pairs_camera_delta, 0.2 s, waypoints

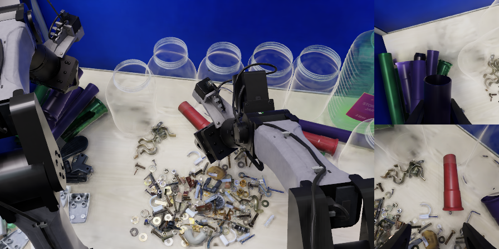R 52 22 836, -38 6 92, 80 -49 36, 69. L -249 -90 833, 16 21 96, 93 30 -22, 30. Camera 811, 0 -53 -85

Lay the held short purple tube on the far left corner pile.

R: position x=+12 y=-2 z=+27 rotation rx=+4.6 ry=+6.6 rz=-2.9 grip=+1 | L: position x=-36 y=-16 z=+21 rotation rx=+1.9 ry=-8.6 rz=+5.4 grip=-30
